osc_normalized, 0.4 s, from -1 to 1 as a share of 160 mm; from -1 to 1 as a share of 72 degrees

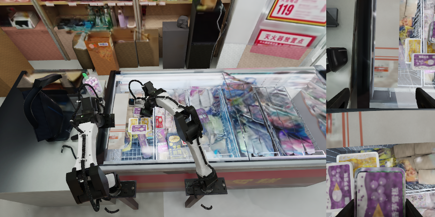R 421 105 83, 12 51 -85, 99 -8 9, 60. L 298 283 191, 50 1 -87, 3 -100 1, 87. Camera -182 -7 991, 57 -2 -82, -3 -100 0

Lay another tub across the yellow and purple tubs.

[-0.014, 0.056, -0.144, -0.010, 0.014, 0.043, -0.23, 0.000, 0.000, 0.000, 0.000, 0.000, 0.000, -0.86]
